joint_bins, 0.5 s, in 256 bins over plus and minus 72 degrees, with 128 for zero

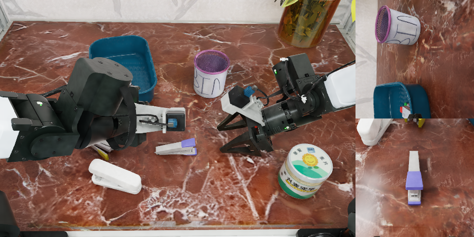R joints 18 92 32 -4 -53 -59, 221 -92 56, 0 84 -54, 100 0 -1, 55. L joints -55 63 27 2 -18 58, 232 67 138, 71 -46 -54, -61 0 -79, 0. Camera -164 24 571, 65 -2 -76, -1 -100 2

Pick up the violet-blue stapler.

128 128 129 126 128 127 148 123 131 134 122 127 133 0
